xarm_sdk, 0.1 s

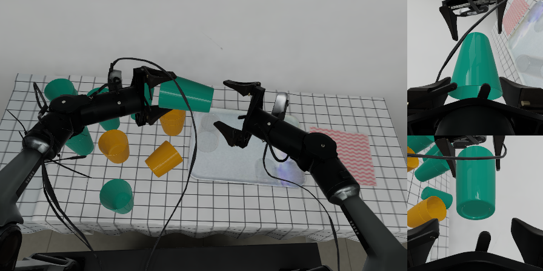R 360 -66 305, 60 75 -27, 51 -10 85, 99. L 383 67 308, 50 -84 -22, -32 6 -94, 80. Camera 5 10 838, 45 -5 -89, 4 -100 8
right.set_servo_cartesian([360.0, -66.2, 305.4, 107.8, -26.3, 133.2])
right.set_gripper_position(846)
left.set_servo_cartesian([382.7, 66.5, 308.2, -103.2, -14.2, -146.1])
left.set_gripper_position(679)

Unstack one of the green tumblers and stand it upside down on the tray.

right.set_servo_cartesian([361.9, -65.2, 306.3, 107.6, -26.7, 133.5])
right.set_gripper_position(848)
left.set_gripper_position(329)
